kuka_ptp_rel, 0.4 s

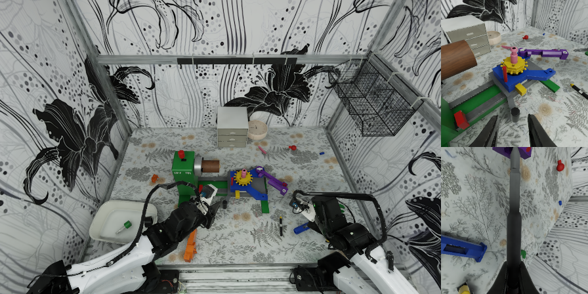R joints 22 34 28 -47 25 -46, 202 -302 124, 67 -20 -72, 60 -44 67, 13. L joints -52 51 21 7 -10 -6, 222 76 168, 71 -60 -37, -64 -76 0, 31. Camera -125 60 884, 64 -1 -77, -1 -100 0

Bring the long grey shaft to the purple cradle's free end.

R: PTP_REL {A1 1.67, A2 -3.20, A3 -5.43, A4 2.96, A5 1.51, A6 1.12}
R: GRIP(0.0)
L: GRIP(30.2)
